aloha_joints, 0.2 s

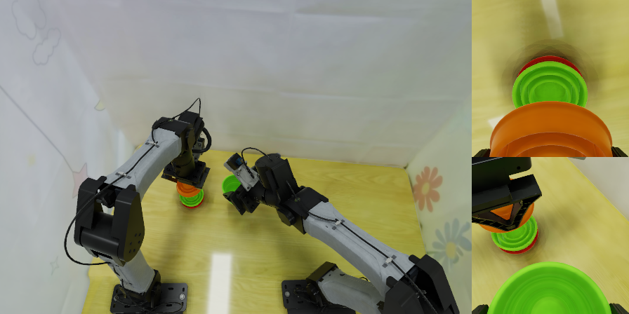R joints 34 66 41 -15 -13 -10, 259 -8 159, 49 60 -63, 78 -63 -1, 77. L joints -18 99 79 -70 0 0, 295 131 113, -1 0 -100, -32 -95 0, 74. Camera -86 5 852, 54 -2 -84, -2 -100 1
[-0.320, 1.736, 1.384, -1.230, 0.000, -0.001, 0.80, 0.594, 1.150, 0.710, -0.269, -0.231, -0.181, 0.84]

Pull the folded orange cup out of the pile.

[-0.313, 1.731, 1.381, -1.227, 0.003, 0.008, 0.63, 0.594, 1.150, 0.710, -0.269, -0.231, -0.181, 0.68]
